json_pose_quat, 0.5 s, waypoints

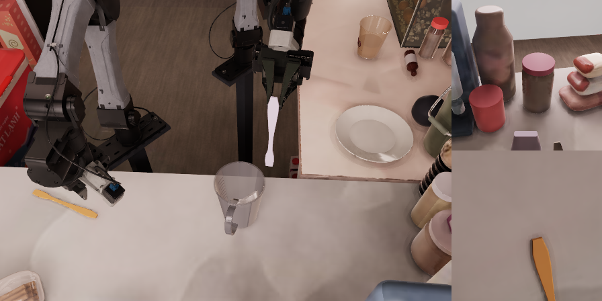R 131 -395 97, 0 -10 -100, 17 -98 10, 36. L 390 -110 328, 52 -82 -23, -85 -53 1, 17. Camera 670 -468 777, -47 41 -79, 70 71 -4
{"right": {"position": [0.131, -0.395, 0.097], "rotation": [0.049, 0.995, 0.086, -0.006], "gripper": 0.036}, "left": {"position": [0.390, -0.110, 0.328], "rotation": [0.301, 0.688, -0.377, 0.542], "gripper": 0.017}}

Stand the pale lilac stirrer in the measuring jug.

{"right": {"position": [0.117, -0.415, 0.081], "rotation": [0.027, 0.986, 0.156, -0.058]}, "left": {"position": [0.351, -0.116, 0.340], "rotation": [0.352, 0.637, -0.389, 0.564], "gripper": 0.000}}
